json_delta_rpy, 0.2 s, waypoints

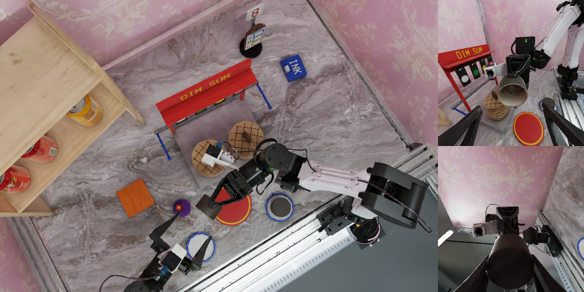R 215 38 248, -12 99 4, 5 4 -100, 55. L 189 110 257, 37 -93 -3, -93 -36 -10, 88. Camera 186 39 1144, 15 -9 -98, -51 -86 0

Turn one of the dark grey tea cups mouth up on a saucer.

{"right": {"position": {"x": 0.6, "y": -2.8, "z": 6.7}, "rotation": {"roll": 1.0, "pitch": -1.2, "yaw": -0.5}, "grip": 0.44}, "left": {"position": {"x": 0.0, "y": 0.0, "z": 3.1}, "rotation": {"roll": -0.1, "pitch": -0.4, "yaw": 0.1}}}
